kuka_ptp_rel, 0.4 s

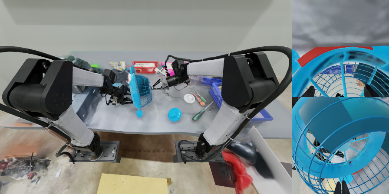R joints 13 104 68 -36 -65 -10, 316 -28 148, -8 91 -40, 52 -30 -80, 0. L joints -6 98 50 -27 48 -111, 299 102 67, 10 -75 -65, 99 15 -1, 60. Camera -76 17 564, 61 -1 -79, 0 -100 1

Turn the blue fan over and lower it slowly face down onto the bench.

R: PTP_REL {A1 0.22, A2 0.00, A3 -0.02, A4 0.02, A5 -0.10, A6 0.06}
L: PTP_REL {A1 5.20, A2 -8.70, A3 7.42, A4 -19.77, A5 -2.73, A6 5.26}
L: GRIP(60.2)
